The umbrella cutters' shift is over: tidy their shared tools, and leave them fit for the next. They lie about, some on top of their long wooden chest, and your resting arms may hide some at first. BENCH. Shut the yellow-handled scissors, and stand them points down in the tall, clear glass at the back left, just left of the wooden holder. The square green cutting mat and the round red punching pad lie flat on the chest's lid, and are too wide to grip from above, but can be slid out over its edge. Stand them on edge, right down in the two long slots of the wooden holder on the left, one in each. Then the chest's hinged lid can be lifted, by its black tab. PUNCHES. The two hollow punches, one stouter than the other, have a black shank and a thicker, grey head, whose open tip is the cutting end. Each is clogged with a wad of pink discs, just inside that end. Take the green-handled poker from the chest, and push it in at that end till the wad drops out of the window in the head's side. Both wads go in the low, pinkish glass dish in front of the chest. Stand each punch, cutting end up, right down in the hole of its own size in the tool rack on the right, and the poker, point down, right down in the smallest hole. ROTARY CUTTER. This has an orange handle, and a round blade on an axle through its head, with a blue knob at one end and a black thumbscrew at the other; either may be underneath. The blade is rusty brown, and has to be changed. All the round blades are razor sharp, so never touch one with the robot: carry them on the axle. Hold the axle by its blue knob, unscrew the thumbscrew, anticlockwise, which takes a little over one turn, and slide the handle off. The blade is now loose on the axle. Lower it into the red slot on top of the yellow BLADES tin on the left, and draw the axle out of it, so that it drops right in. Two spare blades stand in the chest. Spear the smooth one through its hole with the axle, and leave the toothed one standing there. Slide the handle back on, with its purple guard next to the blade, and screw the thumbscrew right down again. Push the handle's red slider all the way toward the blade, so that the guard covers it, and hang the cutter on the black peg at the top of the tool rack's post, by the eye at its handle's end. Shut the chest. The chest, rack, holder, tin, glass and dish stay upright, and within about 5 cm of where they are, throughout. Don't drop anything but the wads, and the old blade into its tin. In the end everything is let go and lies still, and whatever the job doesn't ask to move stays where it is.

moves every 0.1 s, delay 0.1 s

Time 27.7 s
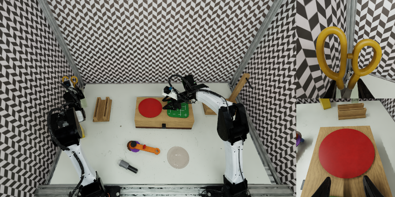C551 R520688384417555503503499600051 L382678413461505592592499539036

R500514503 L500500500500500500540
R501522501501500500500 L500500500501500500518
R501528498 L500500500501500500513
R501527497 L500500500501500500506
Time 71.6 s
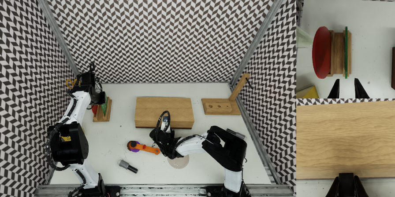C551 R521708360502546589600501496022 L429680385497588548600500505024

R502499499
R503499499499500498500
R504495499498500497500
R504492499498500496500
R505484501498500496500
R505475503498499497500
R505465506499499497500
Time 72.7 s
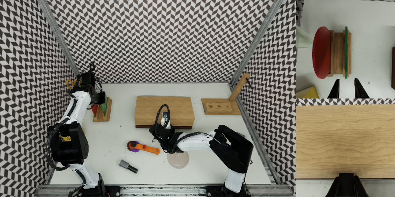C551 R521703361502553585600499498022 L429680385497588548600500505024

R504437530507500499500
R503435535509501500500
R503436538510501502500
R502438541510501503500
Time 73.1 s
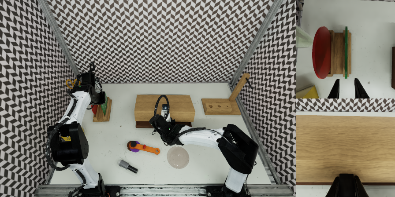C551 R522694366503555583600495499023 L429680385497588548600500505024

R502441542509501505500
R503444545509502506500
R503449546509503507500
R503456546509503506500
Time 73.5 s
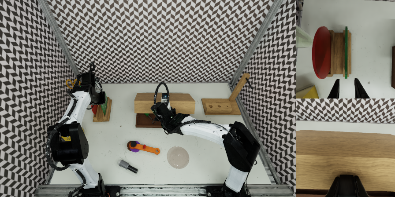C551 R522682376502554584600494502023 L429680385497588548600500505024

R503462546508504505500
R503467546508503505500
R503471546507503504500
R503477545506502503500
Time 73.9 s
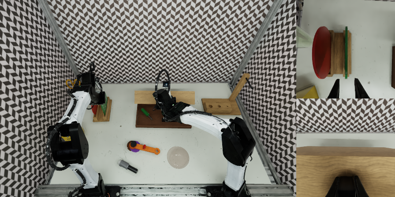C551 R522673390501551586600498500023 L429680385497588548600500505024

R503480544505502502500
R503485543504502502500
R503489542504501501500
R503493541504501500500
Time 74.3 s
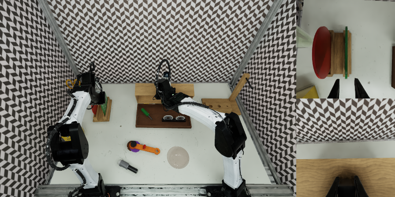C551 R523669403502549587600500497022 L429680385497588548600500505024

R503496539503500500500
R503498536
R504500533
R503501527502501500500
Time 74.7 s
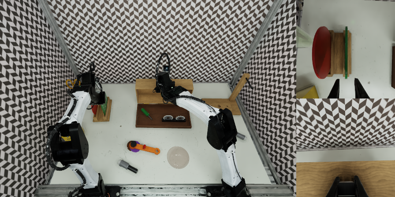C551 R523669413502548588600500497022 L429680385497588548600500505024

R503501523
R503500517
R503499513502501501500
R503498509
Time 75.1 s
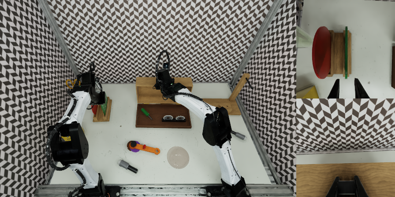C551 R523670419502548588600500497022 L429680385497588548600500505024

R503498507
R503498507503501501500
R503498507
R503498507
R503498507503501501500
R503498507
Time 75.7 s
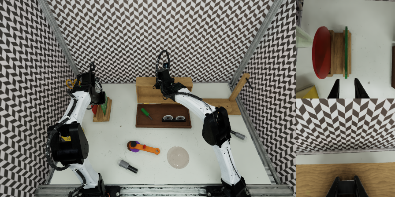C551 R523670419502548588600500497022 L429680385497588548600500505024

R503497505
R502497504
R502497503
R502497502
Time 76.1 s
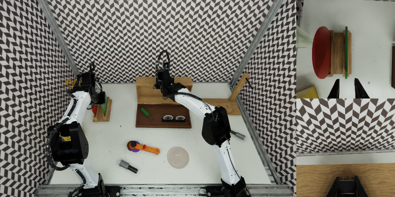C551 R523670420502547588600500497022 L429680385497588548600500505024

R502497501
R502497501
R502497501
R502497501
R502497501
R502497501
R502497500
R502497500
R502497500
R502497500
R502498500500501500540
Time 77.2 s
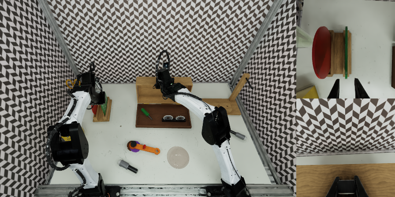C551 R523670421502547588600500497022 L429680385497588548600500505024

R502498500500501500540
R498500498499499500532
R487503493497496500510
R485504492497495500505
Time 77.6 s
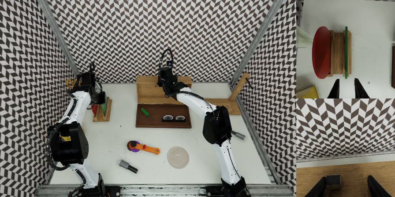C551 R528669423507544590600501492070 L429680385497588548600500505024

R485504492497495500500
R487504493497496500500
R490503495498497500500
R496501497
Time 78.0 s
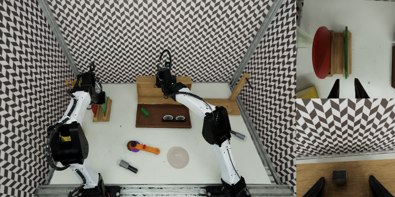C551 R525669421504546589600500495070 L429680385497588548600500505024

hold
R501500500
R501499499
R501498496
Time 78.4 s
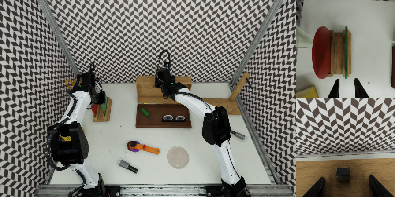C551 R524670421504546589600500496070 L429680385497588548600500505024

R500496493
R499492487
R499489481
R497483476501498500500
R496477474503496500500
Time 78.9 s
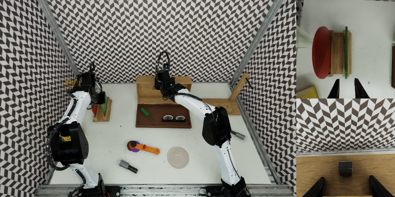C551 R523671417502548588600500498070 L429680385497588548600500505024

R495481467502490498500
R491488462501485496500
R489501451498479493500
R486509443497474491500
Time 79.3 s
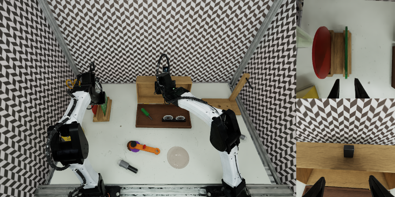C551 R521669405494551586600496509070 L429680385497588548600500505024

R485517436495471489500
R484518433495468489500
R484519433495467489500
R485520432495467489500
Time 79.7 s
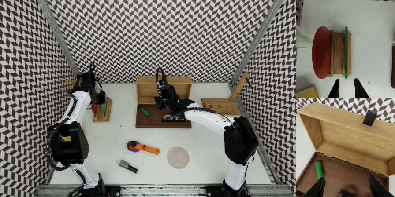C551 R518678383477561576592487538070 L429680385497588548600500505024

R484522431494466490500
R483525429493465490500
R484529428491463490500
R486533427489462490500
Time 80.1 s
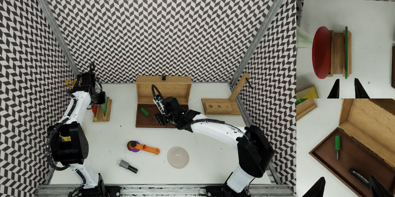C551 R514684365462568563576484563070 L429680385497588548600500505024

R487538429487461490500
R488540429486461490500
R489541433485463491500
R490542435485465491500
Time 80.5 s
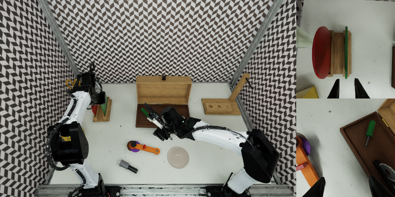C551 R509695343450580534543489590070 L429680385497588548600500505024

R492540445486470492500
R495541452487475491500
R499535463489482493500
R502526473492487494500
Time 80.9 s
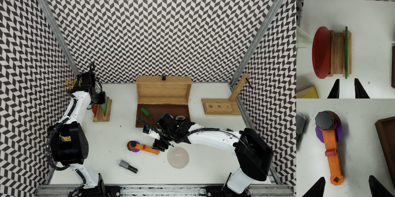C551 R505702331449585515522496598070 L429680385497588548600500505024

R503517482495492496500
R504514487496494497500
R504512489496496497500
R505512490496496497500
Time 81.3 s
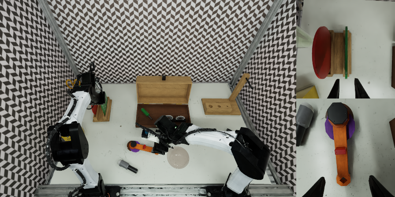C551 R505704328449586509515499599070 L429680385497588548600500505024

R505512490497497497500
R505512491497497497500
R504511492497497498500
R504509494498498498500
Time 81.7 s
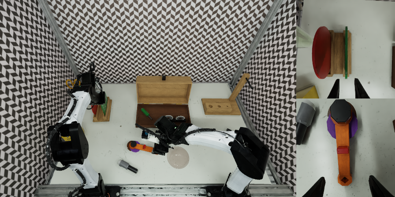C551 R505706327450587507513500599070 L429680385497588548600500505024

R503506496
R502502498
hold
hold
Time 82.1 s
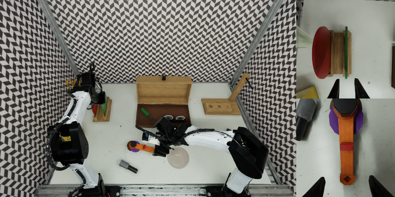C551 R506708326452587505512501599070 L429680385497588548600500505024

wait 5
R499498501
R499498501
R499498501
R495500503501501502485
R491502506502501503485
R489509506501501502492
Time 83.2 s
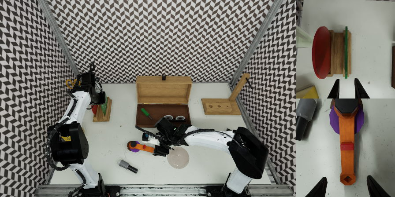C551 R506708326451587505512501599060 L429681385497588548600500505024

R488518505
R489522504
R489520504
R490517504
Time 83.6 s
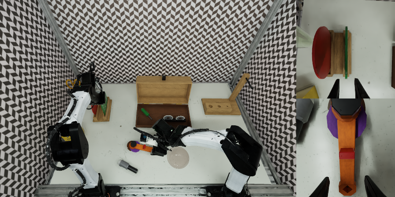C551 R503712326451587505511501599056 L429681385497588548600500505024

R492516503500502500500
R494514502
R496512502
R498509503
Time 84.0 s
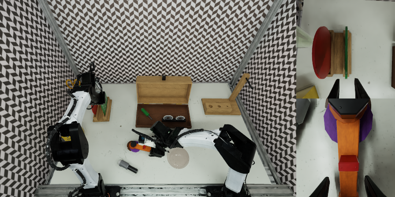C551 R501716326450587504511501599056 L429681385497588548600500505024

R500507504
R500506503
R501506503
R501506503
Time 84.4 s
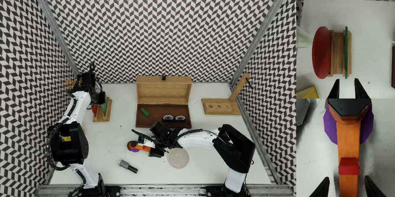C551 R500716326450586505511501599056 L429681385497588548600500505024

R501506503
R501505503
R501503502
R501501502
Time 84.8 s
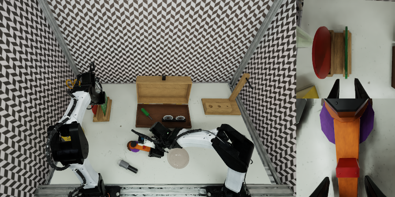C551 R500718326451587505512501599056 L429681385497588548600500505024

hold
hold
hold
hold
R500500500500500499460
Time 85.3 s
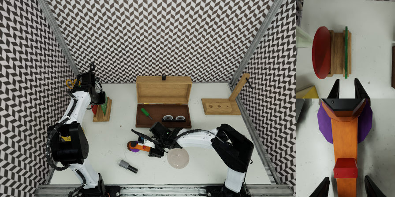C551 R500718327451587506513501599056 L429681385497588548600500505024

R500500500500500499460
R500500500500500499464
R500500500499500499475
R500500500499500499476
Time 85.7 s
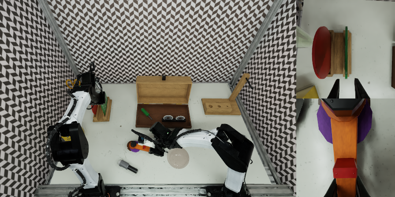C551 R500718327451587506513501599026 L429681385497588548600500505024

R500500500499500499476
hold
hold
hold
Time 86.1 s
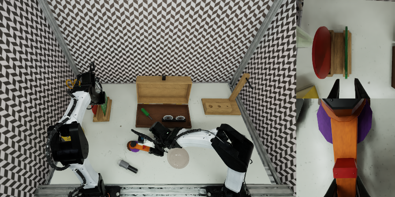C551 R500718327451587506513501599026 L429681385497588548600500505024

hold
hold
R503499497499500499490 L505492505506504500525
R506497494498499497490 L510485509512508500525
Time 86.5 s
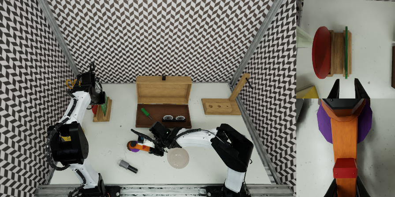C551 R500718327452587505513501599026 L429681385497588548600500505030

R505487491496497499490 L519476501520513499515
R504477489494496501490 L527463492526517497500
R502461489491492508490 L535450478532522494500
R500445490489490516490 L541442474535526492500
